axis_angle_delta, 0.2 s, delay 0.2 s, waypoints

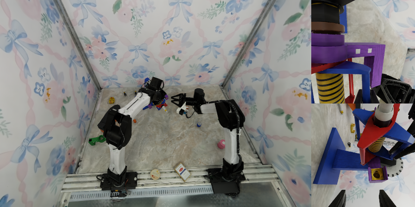R 481 -47 136, 26 96 -10, -5 11 99, 42. L 462 36 188, 54 -41 -73, 37 -66 65, 8. Camera -123 113 859, 62 -3 -78, -5 -100 1

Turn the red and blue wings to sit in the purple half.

right position: 0.1 0.1 1.8; rotation: 0.10 -0.94 0.33 4.5; gripper: 4.2
left position: -0.1 0.0 0.0; rotation: -0.20 0.82 -0.53 0.5; gripper: 0.4
